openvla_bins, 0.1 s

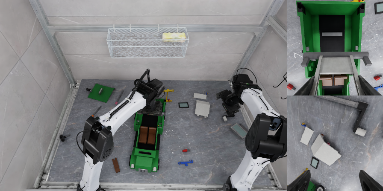R 437 56 936, -4 32 95, 38 88 -28, 82. L 36 86 869, 10 38 92, 99 7 -13, 70. Camera 899, 0 -63 -78

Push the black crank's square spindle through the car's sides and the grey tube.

136 128 134 121 138 130 226 128 128 128 128 128 128 81
